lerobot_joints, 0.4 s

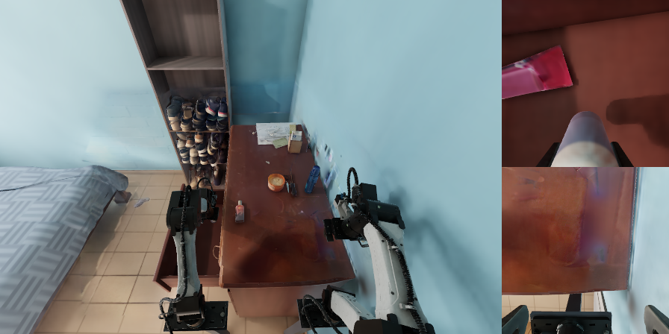R joints -15 63 67 -80 -4 -14, 195 -269 200, 25 0 -97, 0 -100 0, 93. L joints 4 137 73 -4 5 12, 463 250 -115, 38 -6 -92, -15 -99 0, 39. Camera -96 43 839, 70 -1 -72, -2 -100 0
{"right_j1.pos": -14.8, "right_j2.pos": 63.1, "right_j3.pos": 67.5, "right_j4.pos": -80.3, "right_j5.pos": -3.7, "right_j6.pos": -14.2, "right_grip.pos": 98, "left_j1.pos": 4.4, "left_j2.pos": 136.5, "left_j3.pos": 72.8, "left_j4.pos": -4.4, "left_j5.pos": 5.3, "left_j6.pos": 11.9, "left_grip.pos": 42}

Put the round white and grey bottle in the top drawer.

{"right_j1.pos": -14.8, "right_j2.pos": 63.1, "right_j3.pos": 67.5, "right_j4.pos": -80.3, "right_j5.pos": -3.7, "right_j6.pos": -14.2, "right_grip.pos": 98, "left_j1.pos": 4.7, "left_j2.pos": 142.0, "left_j3.pos": 72.4, "left_j4.pos": -2.1, "left_j5.pos": 4.5, "left_j6.pos": 12.5, "left_grip.pos": 30}
